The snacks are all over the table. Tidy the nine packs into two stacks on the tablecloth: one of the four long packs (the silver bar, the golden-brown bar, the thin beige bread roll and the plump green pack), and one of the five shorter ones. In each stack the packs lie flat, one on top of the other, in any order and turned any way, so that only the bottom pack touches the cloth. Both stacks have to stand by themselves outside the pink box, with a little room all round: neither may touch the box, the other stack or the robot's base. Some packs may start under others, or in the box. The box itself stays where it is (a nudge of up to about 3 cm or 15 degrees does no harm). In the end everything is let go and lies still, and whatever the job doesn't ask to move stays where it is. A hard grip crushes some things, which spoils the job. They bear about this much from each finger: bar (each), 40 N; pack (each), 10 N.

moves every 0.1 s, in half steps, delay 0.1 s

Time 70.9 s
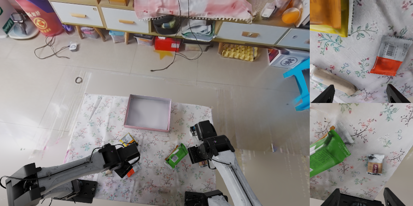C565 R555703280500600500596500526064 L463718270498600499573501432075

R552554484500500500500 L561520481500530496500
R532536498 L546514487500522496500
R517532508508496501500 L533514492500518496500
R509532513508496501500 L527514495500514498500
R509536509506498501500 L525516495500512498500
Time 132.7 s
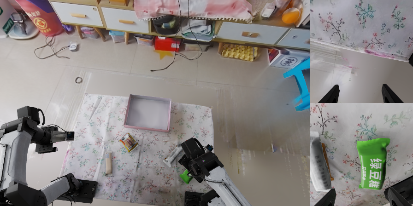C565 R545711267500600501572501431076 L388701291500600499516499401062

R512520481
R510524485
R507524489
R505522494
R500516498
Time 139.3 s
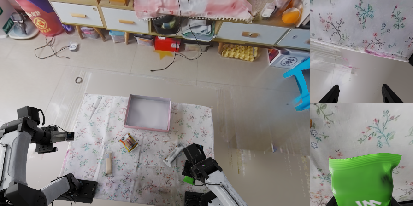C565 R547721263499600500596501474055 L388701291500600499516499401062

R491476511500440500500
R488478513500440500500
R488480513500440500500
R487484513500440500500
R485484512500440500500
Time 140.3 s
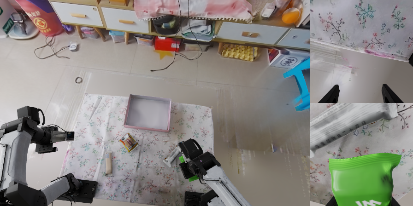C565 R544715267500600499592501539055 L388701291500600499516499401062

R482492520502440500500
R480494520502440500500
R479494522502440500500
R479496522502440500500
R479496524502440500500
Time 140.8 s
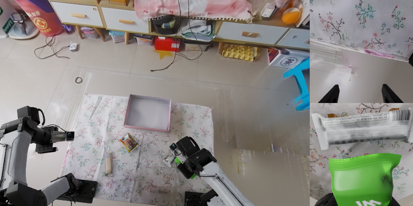C565 R541714269500600498570501571055 L388701291500600499516499401062

R479496526504440502500
R477498528504440502500
R477498528504440502500
R475500527504440502500
R475500527504440502500
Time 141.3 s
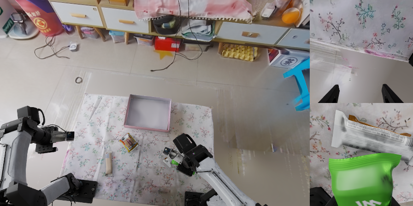C565 R539714271501600498545501590055 L388701291500600499516499401062

R477500528506440503500
R477500528506440503500
R477500528504440502500
R475500527504440502500
R475502527504440502500
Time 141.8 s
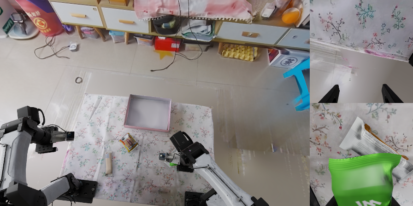C565 R536714275501600498507502600055 L388701291500600499516499401062

R475502525504438502500
R475502523504438500500
R475502525504440500500
R477504524504440502500
R477504524502440502500
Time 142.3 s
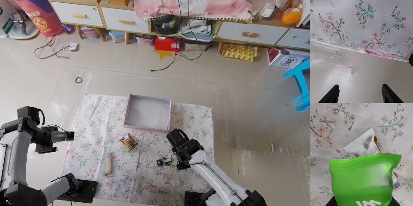C565 R533715277501600499472501596055 L388701291500600499516499401062

R477506524502440502500
R477506524502440502500
R477508522502442502500
R480506516502456502500
R482510516502462502500
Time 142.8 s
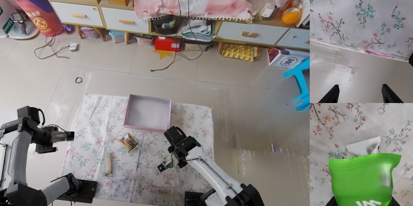C565 R531716280501600500441501581055 L388701291500600499516499401062

R484512514502464502500
R485514512502470500500
R487510511502478500500
R489508507500488500500
R493506507500494500500
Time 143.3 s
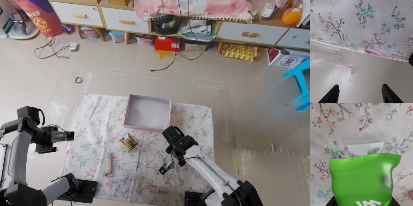C565 R529717282501600500428500570055 L388701291500600499516499401062

R493504505
R493504505
R493504505
R493502505
R493500505
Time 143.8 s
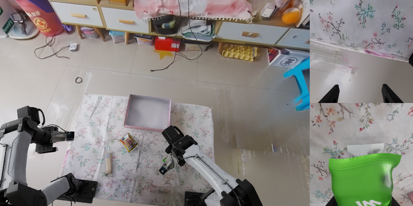C565 R529718282501600500427501568055 L388701291500600499516499401062

R496500502
R498500500
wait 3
R500506498
R500512498
R500514498
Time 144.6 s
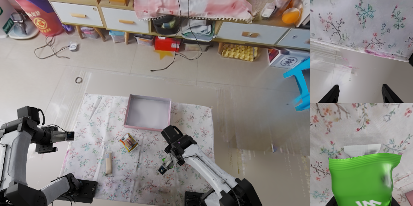C565 R528718282501600501427500568055 L388701291500600499516499401062

R502516496
R505516494
R505514491
R507514489
R507512489
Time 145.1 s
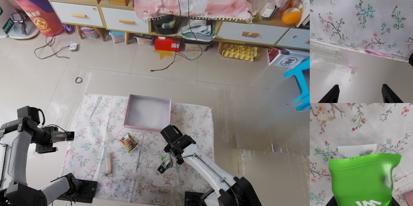C565 R527719284500600502426499568055 L388701291500600499516499401062

R507512489
R507510489
R507508491
R505504494
R502502496
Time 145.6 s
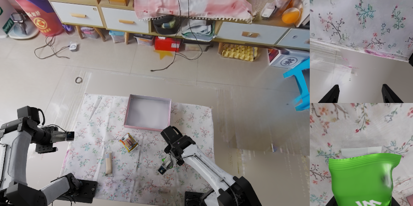C565 R528720282501600501426500568055 L388701291500600499516499401062

hold
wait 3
R500500500500500500506
R500500500500500500506
hold
hold
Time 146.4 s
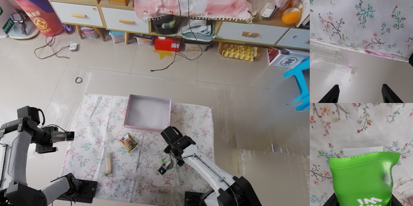C565 R528720282501600500426500568060 L388701291500600499516499401062

hold
hold
R500500500500500500508
R500500500500500500508
R500500500500500500505
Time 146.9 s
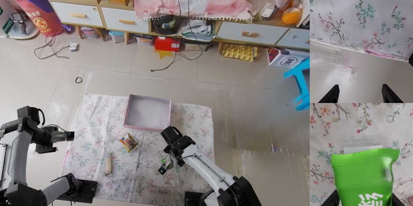C565 R528720282501600500426500568065 L388701291500600499516499401062

hold
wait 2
R500472500
R500446500
R494416501500508500500
R488394503502516502500
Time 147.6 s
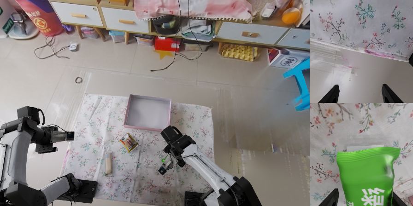C565 R528718282502600499427502568068 L388701291500600499516499401062

R470412495502532502500
R460440483498544500500
R450468476496552498500
R444482482494558497500
R441494489496562498487
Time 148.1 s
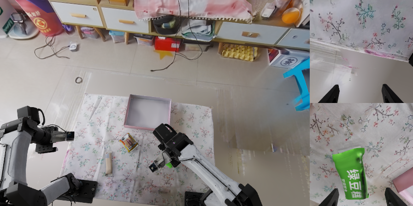C565 R520706281500600501440499580068 L388701291500600499516499401062

R438496493498564500487
R436498495500566500493
R434496497502566502500
R432498498502566502500
R430500498502564502500
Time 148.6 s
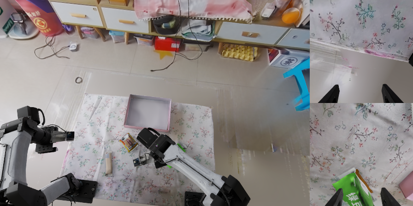C565 R508707279502600499468501595056 L388701291500600499516499401062

R428500500502564504500
R428500500502564504500
R428500500502564504500
R426498500502564504500
R424500497502564504500
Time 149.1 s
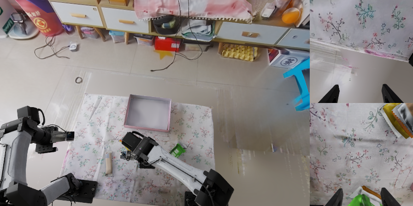C565 R494709277502600499506500600056 L388701291500600499516499401062

R426500496502564504500
R428502494500562504500
R430502494500562504500
R430500496500562504500
R428500494500562504500
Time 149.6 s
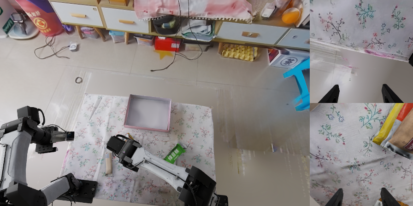C565 R480711275501600500541499591056 L388701291500600499516499401062

R428502494500562504500
R428504492498562502500
R430504492498562502500
R432504492498562502500
R435506491498562502500
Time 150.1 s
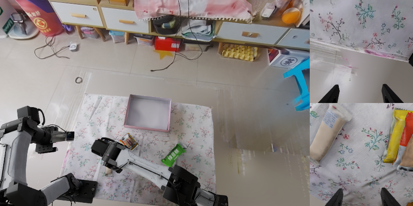C565 R466713274500600501570500572056 L388701291500600499516499401062

R435506491498562502500
R437510491498562502500
R441512491498560500500
R460510494498546498500
R468510494498540498500
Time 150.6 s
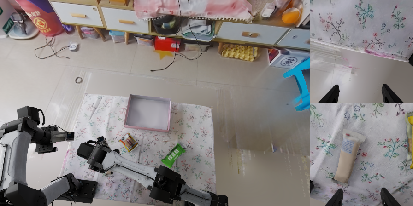C565 R452715272498600500590502544056 L388701291500600499516499401062

R476512495498536498500
R474512497500534500500
R476512497500528500500
R484508496500520498500
R488508499500516500500
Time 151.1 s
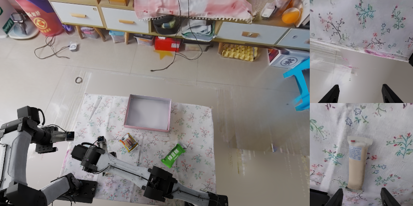C565 R447718271499600500597501526056 L388701291500600499516499401062

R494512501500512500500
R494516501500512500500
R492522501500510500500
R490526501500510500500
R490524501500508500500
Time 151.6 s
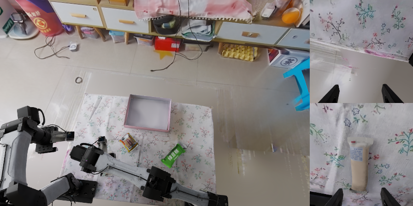C565 R446719271498600500598502518056 L388701291500600499516499401062

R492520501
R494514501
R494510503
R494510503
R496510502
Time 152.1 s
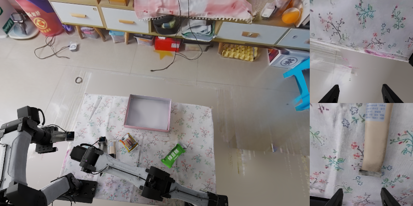C565 R445721271499600500599501515056 L388701291500600499516499401062

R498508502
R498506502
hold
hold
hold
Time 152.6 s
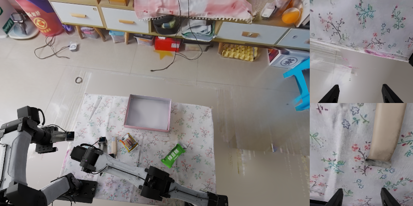C565 R445722271499600500599501515056 L388701291500600499516499401062

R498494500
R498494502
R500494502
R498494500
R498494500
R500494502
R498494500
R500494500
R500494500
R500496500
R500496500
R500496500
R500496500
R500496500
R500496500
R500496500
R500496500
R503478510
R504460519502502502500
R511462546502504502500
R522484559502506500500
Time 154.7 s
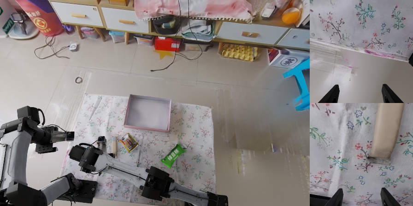C565 R444718271496600501599504515056 L388701291500600499516499401062

R535508568499506494500
R531518550499504492500
R522520539499500494500
R515526530
R511528527500498496500
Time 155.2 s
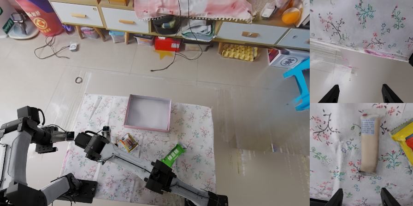C565 R447715282494600502599505509056 L388701291500600499516499401062

R511530527
R513532530
R511532527
R509532523
R508536519
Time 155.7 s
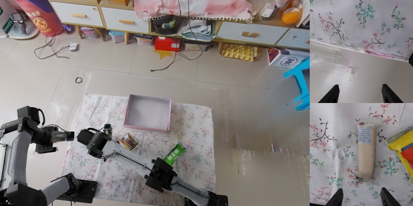C565 R448717285494600502599506509056 L388701291500600499516499401062

R508540517498500496500
R506530515
R504524515
R505522511
R507522509
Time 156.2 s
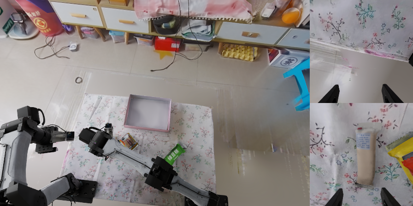C565 R448719287494600502599506509056 L388701291500600499516499401062

R507522507
R507522507
R507518507
R506516505
R504516500
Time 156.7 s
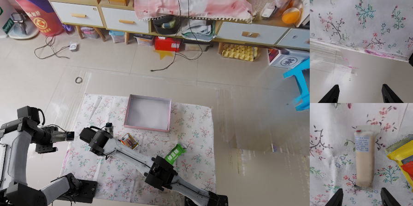C565 R449720288494600502599505509056 L388701291500600499516499401062

R502512498
R500508498
R500504498
hold
hold
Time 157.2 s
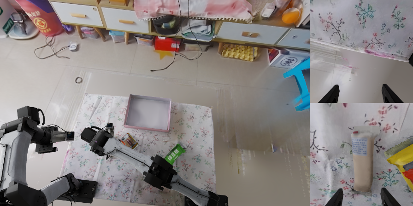C565 R449722288496600502600504509056 L388701291500600499516499401062

R498496500
R498496500
R500496500
R500496500
R500496502
R500496502
R500496500
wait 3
R500504502
R502510504500502500500
R501514506
R501520506
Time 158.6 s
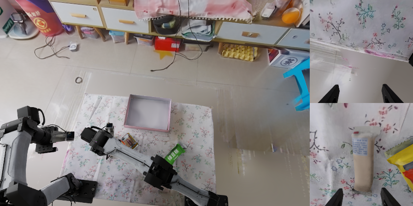C565 R449722288496600502600504509056 L388701291500600499516499401062

R501524506
R499524506
R499522506
R497522506
R500524504
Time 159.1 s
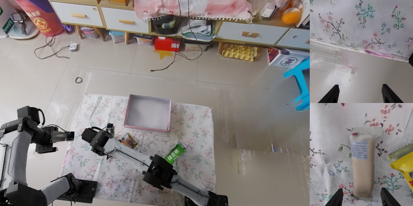C565 R449725288496600501600504509056 L388701291500600499516499401062

R499520506
R497518506
R499514506
R497508506
R499506506
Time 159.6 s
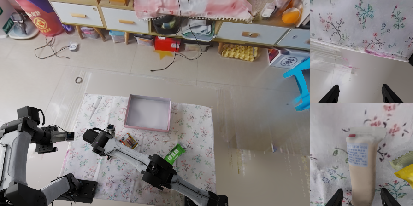C565 R450728288497600501600503509056 L388701291500600499516499401062

R500502504
R502502504
R502502504
R500500500
hold
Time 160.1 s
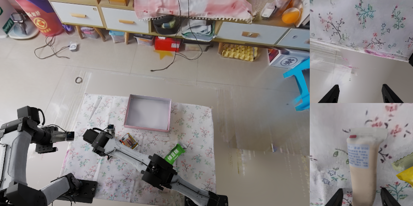C565 R449729288496600501600504509056 L388701291500600499516499401062

R500498500
R500496500
R500494500
R500494500
R500494500500500500475
R500494500500500500475
R500494500500500500487
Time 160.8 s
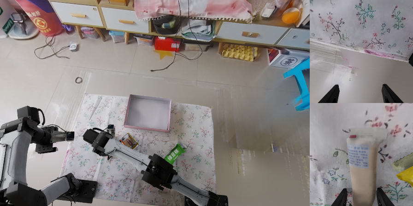C565 R449729288496600502600504509039 L388701291500600499516499401062

R498494500
R498494500
R500494500
R498496500
hold
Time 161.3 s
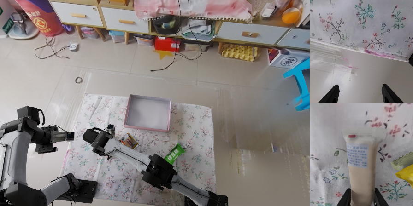C565 R449728288496600502600504509033 L388701291500600499516499401062

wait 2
R502504498
R502504498
R500506498
R502504498
R500504498
R502504498
R502504498
R500504498
R500504500
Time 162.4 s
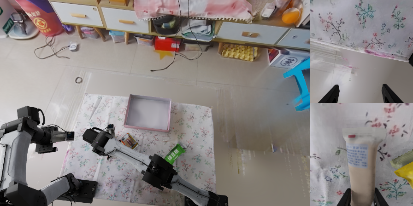C565 R449727288496600502600504509033 L388701291500600499516499401062

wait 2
R497490492
R496476485
R494454463
R490432443
R497414415
R505392400
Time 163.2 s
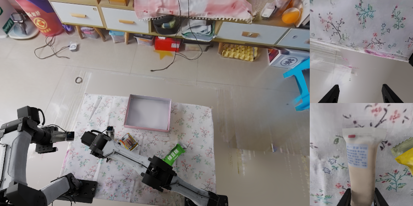C565 R450727285498600501600502509033 L388701291500600499516499401062

R533384421503504506500
R554386450505506511500
R563404475505506511500
R567424497505514511500
R566436505505520511500
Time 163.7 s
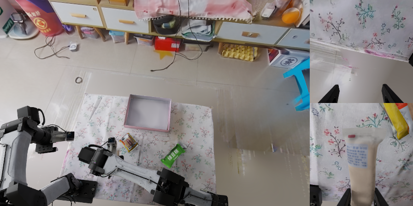C565 R459712268501600499599499511033 L388701291500600499516499401062

R564446507505524511500
R567446512507530511500
R567446512507534513500
R561450513507534511500
R564456517507536511500
